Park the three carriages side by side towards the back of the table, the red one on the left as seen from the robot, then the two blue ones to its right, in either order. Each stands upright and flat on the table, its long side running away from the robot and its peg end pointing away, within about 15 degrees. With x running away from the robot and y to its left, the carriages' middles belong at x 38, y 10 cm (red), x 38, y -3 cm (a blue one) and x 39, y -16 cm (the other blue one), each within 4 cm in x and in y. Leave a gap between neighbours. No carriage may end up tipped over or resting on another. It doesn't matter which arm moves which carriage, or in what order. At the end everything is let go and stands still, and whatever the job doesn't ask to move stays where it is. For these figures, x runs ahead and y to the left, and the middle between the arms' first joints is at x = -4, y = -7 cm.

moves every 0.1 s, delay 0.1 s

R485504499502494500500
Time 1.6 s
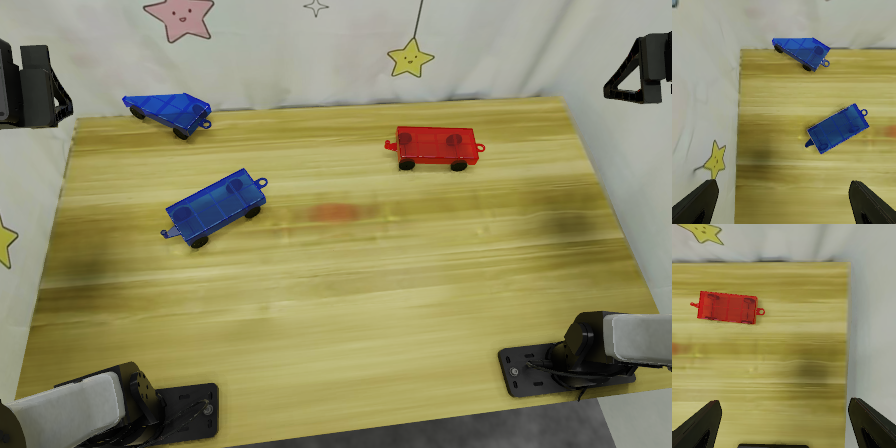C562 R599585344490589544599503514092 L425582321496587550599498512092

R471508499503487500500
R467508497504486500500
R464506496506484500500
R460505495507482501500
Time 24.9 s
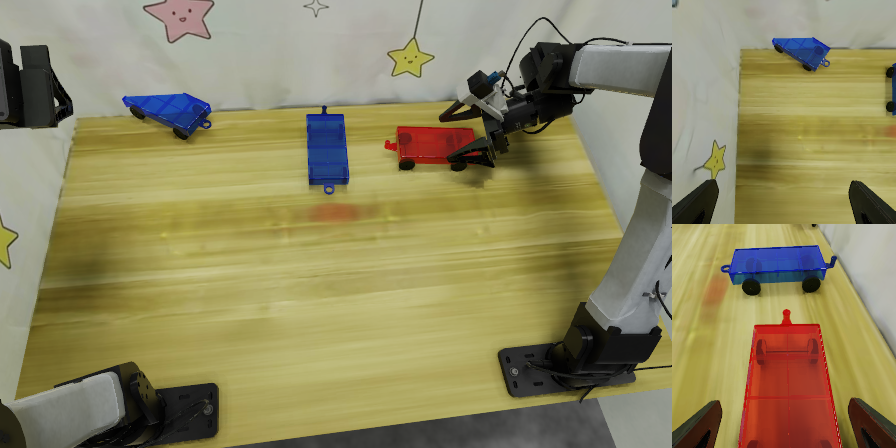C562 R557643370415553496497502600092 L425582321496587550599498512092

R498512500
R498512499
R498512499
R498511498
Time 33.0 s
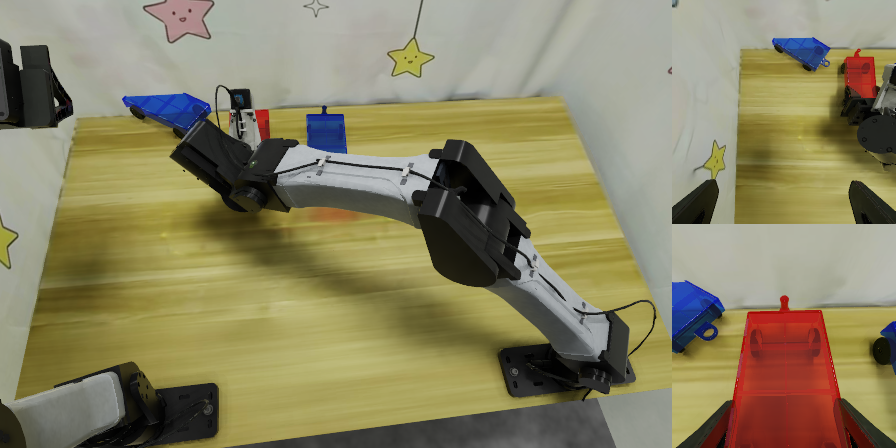C562 R471645362488557582599502513071 L425582321496587550599498512092

R506516502504505496490
R506516502504504496490
R506515501504504496490
R505508501503503498490
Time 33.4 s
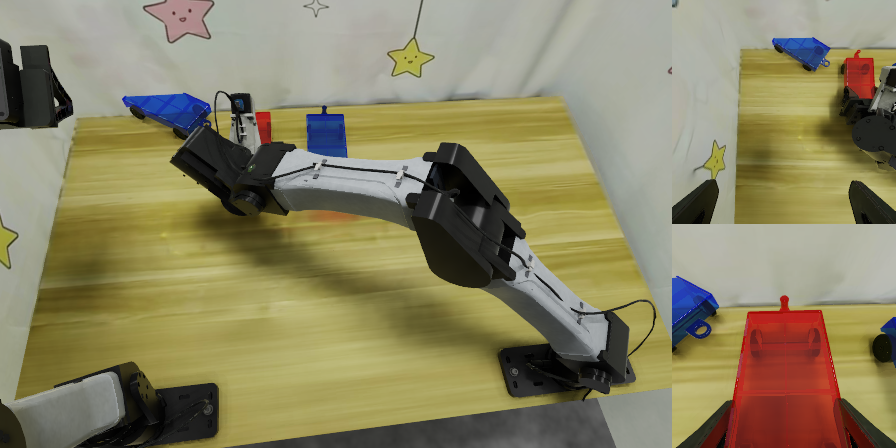C562 R471647362491555583599500511071 L425582321496587550599498512092

R504505500
R502505500
R502504500
R502504500
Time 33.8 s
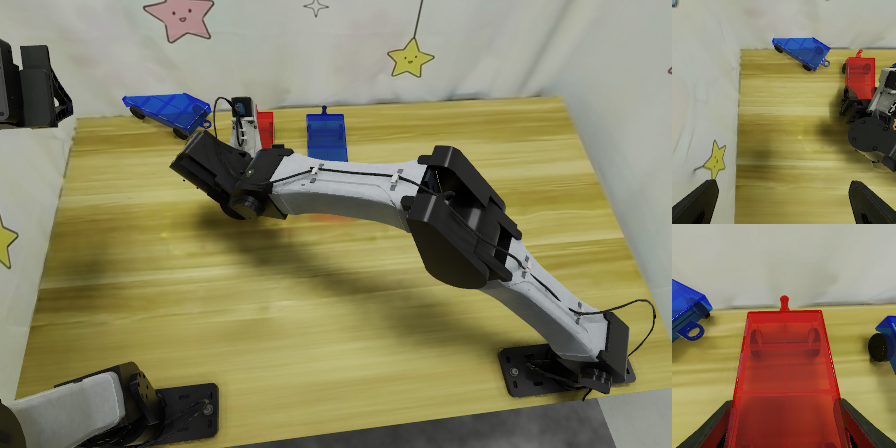C562 R472648362493553584600499508071 L425582321496587550599498512092

R501504499
R501504499
R502504499
R502504499
R501504499
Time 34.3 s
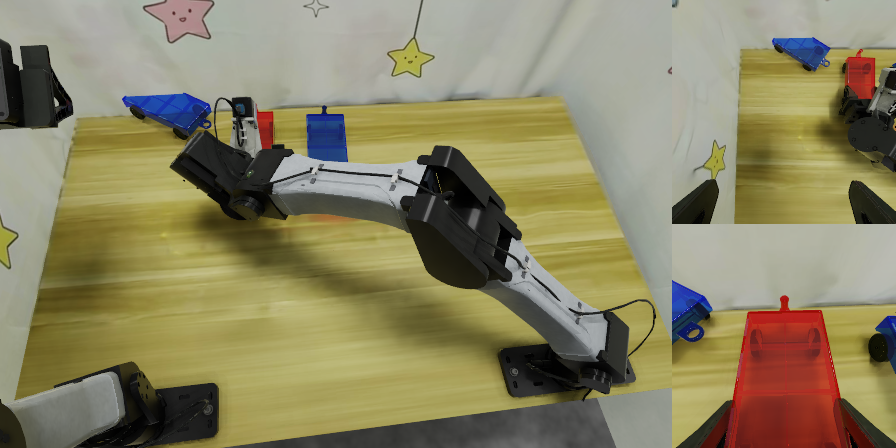C562 R472648362493553585600500508071 L425582321496587550599498512092

R501504499
R501504499
R501504499499499498522
R501504499499499498522
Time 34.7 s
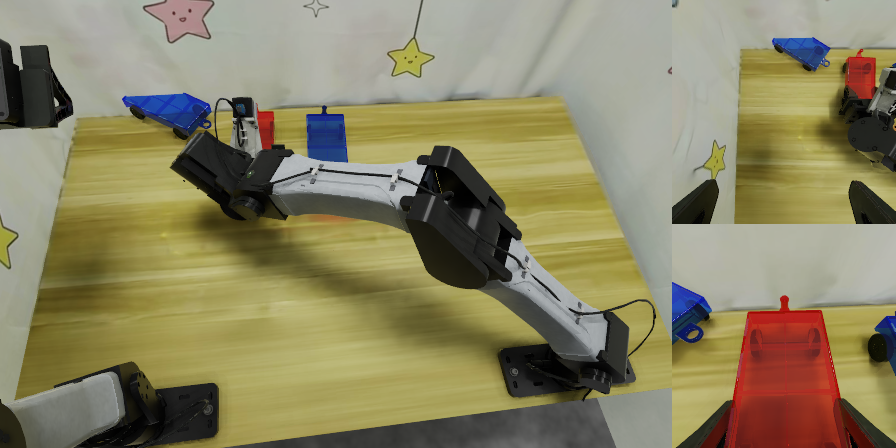C562 R472648362493553585600500508072 L425582321496587550599498512092

R500503499499499499519
R498497500
R498495501
R498495501
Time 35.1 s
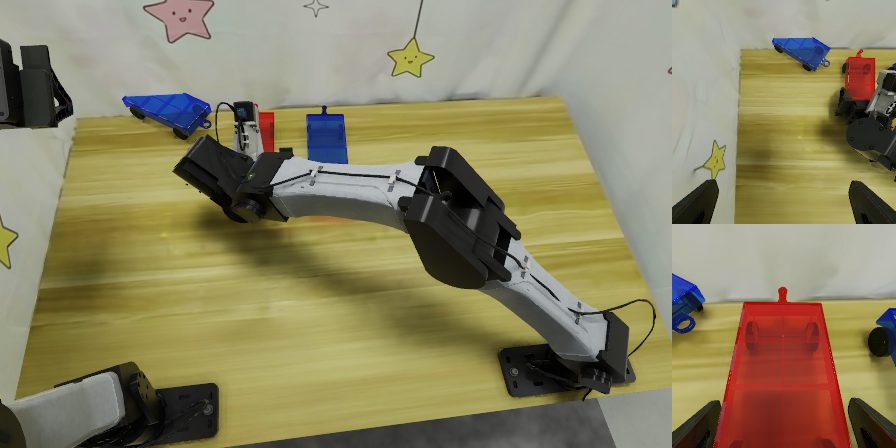C562 R473650362494554584600498508092 L425582321496587550599498512092

R498494501
R496485502
R494477504
R493465505
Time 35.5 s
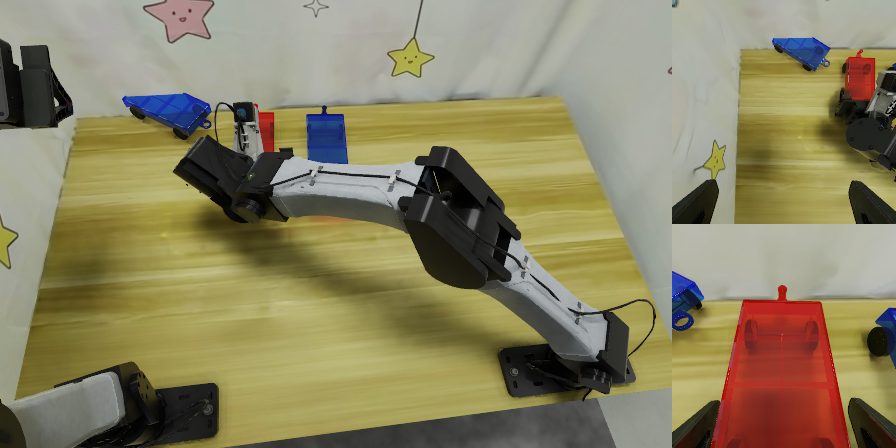C562 R473650362495555584600496509092 L425582321496587550599498512092

R491458505502500504500
R495462504501500503500 L506510510501495500500
R496464503501500503500 L511519520503489501500
R497464503501501504500 L515528524502484500500
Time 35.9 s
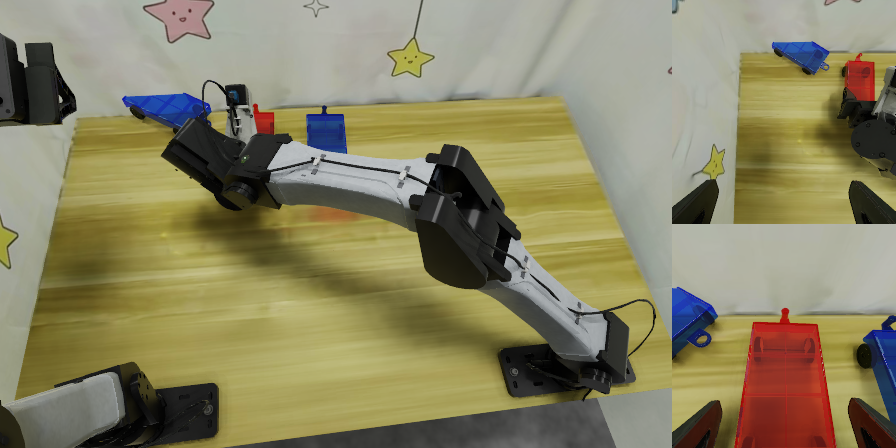C562 R472641362495555583599495509092 L427583324495585552599498512092

R496470503502501505500 L507520512500484500500
R507468502501501505500 L505519511501482501500
R520467500499500504500 L506521518503480502500
R529458498498500504500 L510529522503479502500
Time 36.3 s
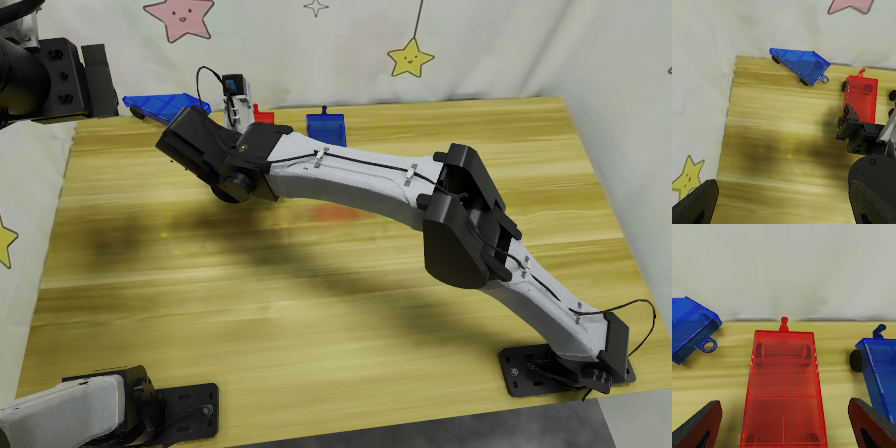C562 R473638361496556582599493510092 L432590331490584553597497523092

R519452500500500507500 L503522514501482502500
R524450503501501508500 L502524514500481502500
R532458501499501507500 L504524519502481503500
R541464499497501505500 L509529525503480503500
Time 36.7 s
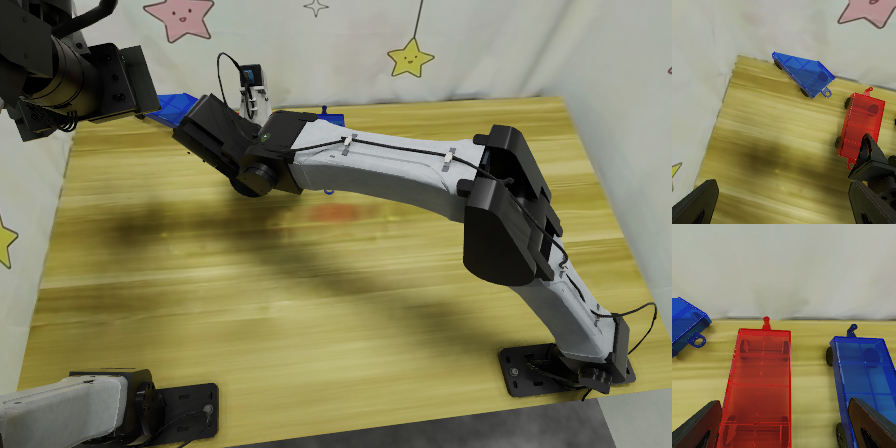C562 R481632359495559581599494511092 L436597338481582554593497537092

R530466502498501506500 L504525516501483503500
R529465501499501506500 L503524516501482503500
R533467498498500505500 L504523519503481504500
R540468497497500504500 L509528525503479504500
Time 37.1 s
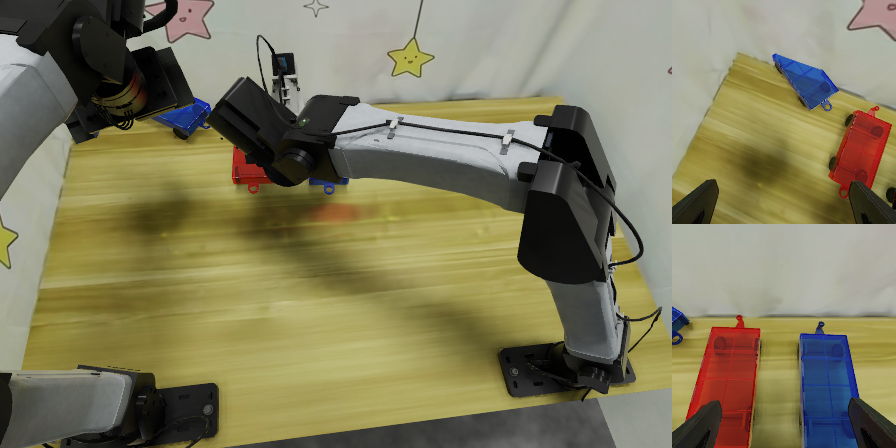C562 R492627358495563578599495510092 L440605345472581552587498550092

R530468500499500506500 L505521517502483504500
R530467500499500506500 L504517519504483504500
R534470497498500505500 L506511525508482504500
R541470496497500504500 L510516531508480505500
